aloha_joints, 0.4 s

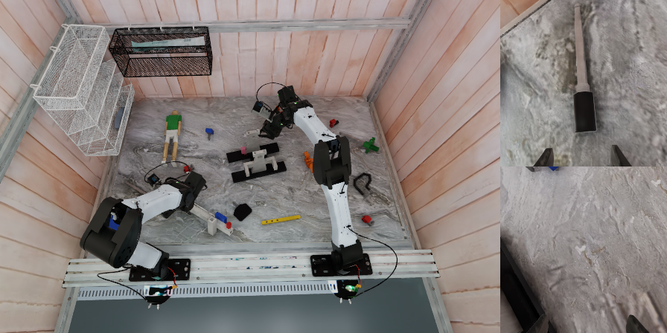R joints 15 141 125 -47 -31 -41, 531 -65 69, 22 60 -77, 91 -41 -6, 58. L joints -27 84 37 -44 -47 -76, 231 322 44, 31 66 -69, 78 -59 -21, 42. Camera -148 -5 966, 49 0 -87, -2 -100 -1
[-0.475, 1.467, 0.642, -0.773, -0.812, -1.330, 0.45, 0.267, 2.462, 2.186, -0.826, -0.540, -0.721, 0.64]

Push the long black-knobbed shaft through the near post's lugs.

[-0.435, 1.380, 0.543, -0.594, -0.807, -1.379, 0.46, 0.267, 2.462, 2.186, -0.826, -0.540, -0.721, 0.63]
